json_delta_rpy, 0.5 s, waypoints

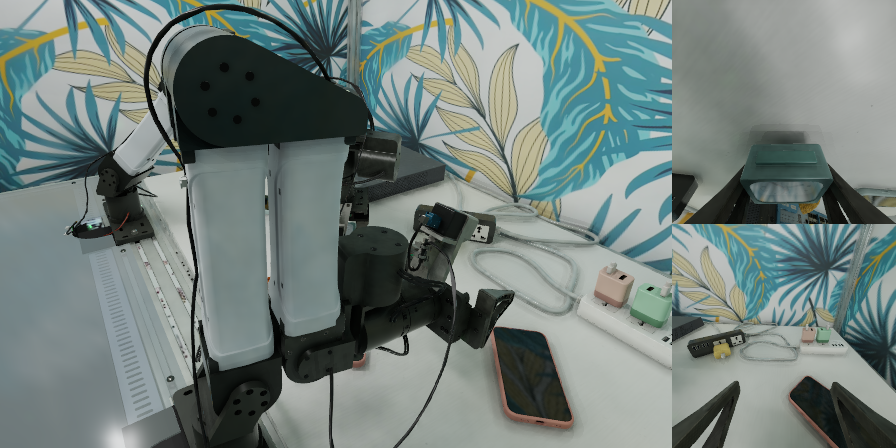R 324 -325 116, 100 2 -7, 2 -100 1, 93. L 315 -29 33, 10 12 -99, -81 59 -1, 61. Camera -59 -598 432, 48 74 -48, 84 -54 0

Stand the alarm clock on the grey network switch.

{"left": {"position": {"x": 21.5, "y": 29.3, "z": 44.7}, "rotation": {"roll": -14.8, "pitch": -4.8, "yaw": 14.4}, "grip": 0.21}}
